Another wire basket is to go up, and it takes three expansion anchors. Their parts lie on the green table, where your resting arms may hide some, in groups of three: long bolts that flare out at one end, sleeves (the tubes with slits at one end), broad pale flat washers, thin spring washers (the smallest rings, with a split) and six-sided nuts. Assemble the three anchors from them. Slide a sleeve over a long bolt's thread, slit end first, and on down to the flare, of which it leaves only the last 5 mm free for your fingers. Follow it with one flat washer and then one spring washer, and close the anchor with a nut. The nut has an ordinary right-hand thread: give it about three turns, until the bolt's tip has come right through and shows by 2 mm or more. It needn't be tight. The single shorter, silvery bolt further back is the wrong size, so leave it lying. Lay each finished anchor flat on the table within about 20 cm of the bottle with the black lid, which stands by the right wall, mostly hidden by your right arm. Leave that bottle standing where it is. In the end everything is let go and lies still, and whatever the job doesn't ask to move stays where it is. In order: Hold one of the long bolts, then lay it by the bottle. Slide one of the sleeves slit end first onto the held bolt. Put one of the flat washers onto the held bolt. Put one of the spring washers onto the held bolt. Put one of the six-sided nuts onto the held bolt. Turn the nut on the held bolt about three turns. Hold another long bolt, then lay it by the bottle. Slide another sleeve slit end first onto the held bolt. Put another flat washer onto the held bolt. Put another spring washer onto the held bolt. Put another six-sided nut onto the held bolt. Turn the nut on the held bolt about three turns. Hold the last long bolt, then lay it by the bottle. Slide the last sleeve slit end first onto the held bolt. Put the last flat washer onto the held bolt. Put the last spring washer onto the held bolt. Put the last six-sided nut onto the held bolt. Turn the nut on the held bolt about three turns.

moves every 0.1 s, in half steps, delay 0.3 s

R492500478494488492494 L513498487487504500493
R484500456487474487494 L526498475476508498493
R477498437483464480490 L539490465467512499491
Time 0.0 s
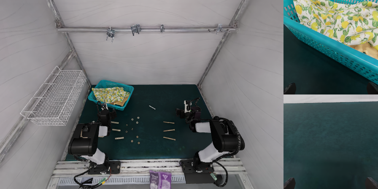C550 R582705384486546588599508512094 L429704378477542588597498526094

R475500427481458479493 L546484466464514499494
R471514419475454477489 L548492464460514498490
R471526413471452476493 L545506455453514497493
R470526410469452474490 L545510449450512498491
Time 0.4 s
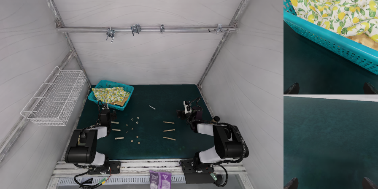C550 R580702378479550584597501524082 L433702374481552583598500522082

R469520412471452476493 L545506446450512498494
R469512415472452477489 L545502446453512497490
R468506419472450477493 L542500444453512497493
R467504418472450477490 L543498442453512497490
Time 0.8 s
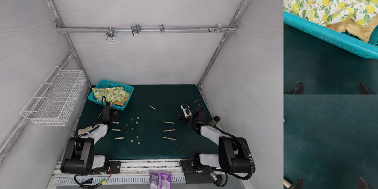C550 R577705366470564571590493544070 L441702369487568572599503514071

R468506416472450477493 L543496442454512499493
R466506409471450479489 L544496440453514497491
R467506408471450479493 L541500438452512499494
R468504406473450480490 L539504437449512499490
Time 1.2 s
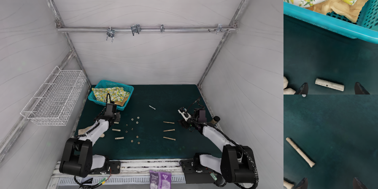C550 R573705355465576555575488565055 L448700362493583556600504505057

R472502409472452477493 L541504435449512499493
R476502407472454477489 L541502435449512499490
R479502410472454474493 L539498434450512500494
R486502413474458476490 L536496434452512502491
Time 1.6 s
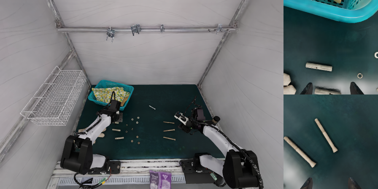C550 R569705345463584539559489580044 L454700357497591540600504498046

R491502420475464477493 L531496437455510501493
R495502431478470479500 L523496444460508501500
R499500448483480486500 L513498453470504501500
R502498457485484487493 L510498459473502501494
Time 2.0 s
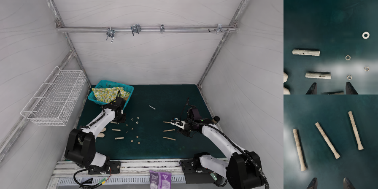C550 R565705334466592521537493593032 L461699351500598520599502489034

R502498460486486489493 L511496462476502501494
R498496462488486490500 L513494469477504502500
R499498463486486491500 L513494469480504502500
R501498464486486491500 L511494468480504502500
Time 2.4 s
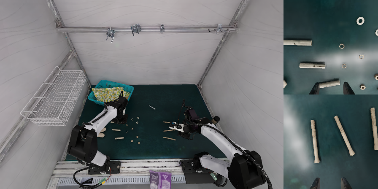C550 R564705329470594514528495596025 L464699348501599511599500487029

R501496464488486490500 L510494469480504502500
R498498465488488490500 L509494471480502502500
R501500470488492493500 L506494474482502503500
R505498475489496494500 L502496476485500503500
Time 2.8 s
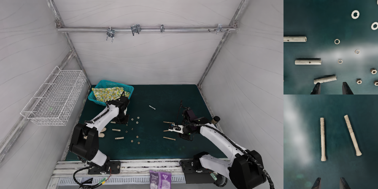C550 R563705327472595510523496597025 L465699346502600507599500485029

R505498481491498495500 L499496479487500503500
R504498483491498495500 L498494480489500504500
R504498483491498498500 L498494480490500502500
R504498483491498498500 L500494482490500502500
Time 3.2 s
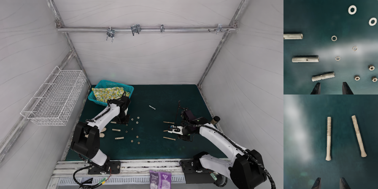C550 R563705325474596508520497598025 L466699345502600504599499485029

R504498485491498498500 L498496483490500502500
R503500490494498498500 L499498489493500502500
R499500494 L498500493
R500500497 L498500496
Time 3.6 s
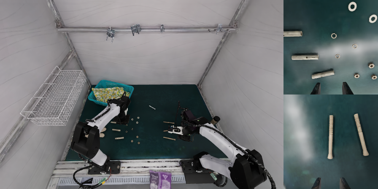C550 R563704324475597505520500598025 L466698344501600501599499485029

R498500499
hold
hold
hold
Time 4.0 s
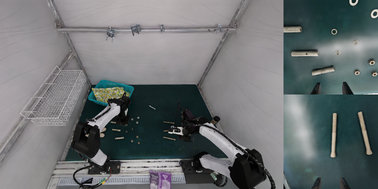C550 R564704323475597504519501598025 L466698343500600499599499485029

R501508530502488501500 L493504502500516500500
R504516558502478501500 L483508502500530500500
R503514559502478501500 L483508502500530500500
R504520568505474504500 L476512501500538500500
R501522571508468506500 L472516500500544500500
R501520558505474507500 L473516498500536500500
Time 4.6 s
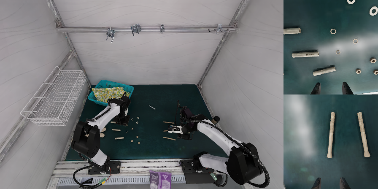C550 R564707328477597499513504599025 L465698343500600499597499476029

R501530558505470507500 L474516497503540500500
R501534561505468507500 L473514498503546500500
R502530551503474505500 L476512498503538500500
R502520533503484505500 L473510501504542498500
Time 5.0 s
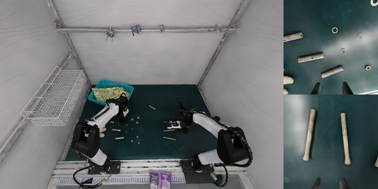C550 R565711338477597497499502600025 L462699343500600498592499460029

R500504510505490507500 L473512501504548498500
R500498503503496505500 L469516500504554498500
L467516499506558499500
L469518500506562499500
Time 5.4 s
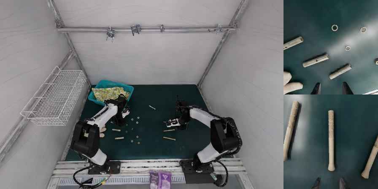C550 R565715345476597496487501599025 L459702343500600497581498441029

L469518500506562499500
L469518503506562499500
L469520503506562499500
L470522501506562499500
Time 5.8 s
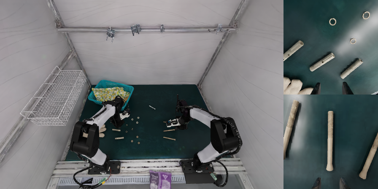C550 R565715345475597496487500599025 L455705343500600496562497421029

L472524500506562499500
L472526500506562499500
L472526503506562499500
L477518502506546499500
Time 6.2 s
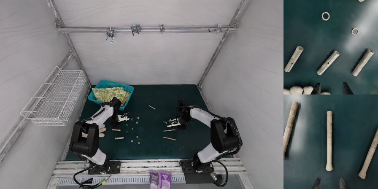C550 R565714345474597496487500599025 L451708342500600496538497407029

R501502496 L480518502504544501500
L480518499504540501500
L480520496502540501500
L478522495502538501500
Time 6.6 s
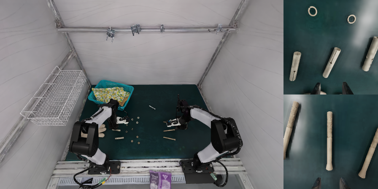C550 R565714345474597497487500599025 L449710343500600498518498402029

L480522496502538501500
L478524495502538501500
L481522495500532503500
L484518494499522502500
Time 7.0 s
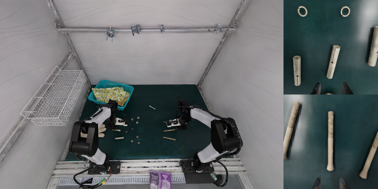C550 R565715345474597496487500599025 L447712343500600499500499400029

L489514494499512502500
L488514493499506502500
L489512491
L489512491
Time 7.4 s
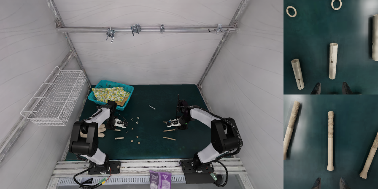C550 R565715345474597496487500599025 L446713344500600500488500401029

L492510491
L495504496
hold
hold
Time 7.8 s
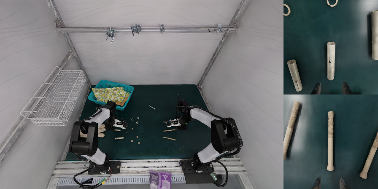C550 R565715345474597496487500599025 L445714343500600499487499401029

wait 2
R502512501 L499510502
R503520500 L499520502
R503526500 L499524504
R503526503 L499526504
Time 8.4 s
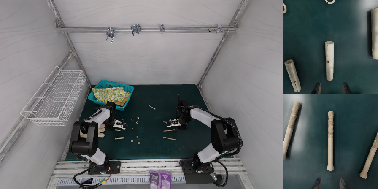C550 R565715345474597496487500599025 L445715343499600499486499401029

R503526505 L499522507
R502524504 L499518507
R502526501 L501516506
R503528500 L501518506
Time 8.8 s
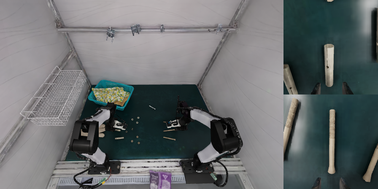C550 R565717344474596498488499599025 L444718343499600499487499401029

R503526500 L500516503
R503520500 L500512503
R502514501 L500506503
R500512500 L500504500
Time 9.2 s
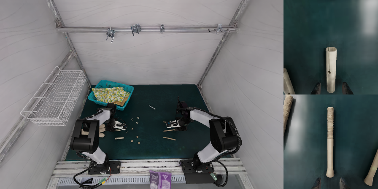C550 R565720344474596498488499599025 L444721343499600499487499401029

R501512498 L500504500
R501512498 L501504498
R501510498
R501506498
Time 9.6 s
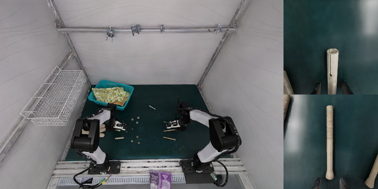C550 R565720345474596498488499599025 L444721344499600499487499401029

hold
hold
hold
R500500500500502500475 L500500500500500500471
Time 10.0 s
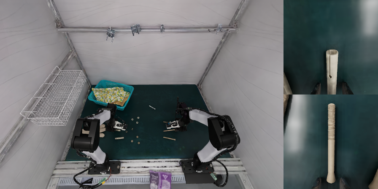C550 R565721344474597496488500599025 L444721344499600499487499401029

R500500500500502500475 L500500500500500500471
R500500500500502500491 L500500500500500500489
R500500500500502500491 L500500500500500500490
R500500500500502500491 L500500500500500500490
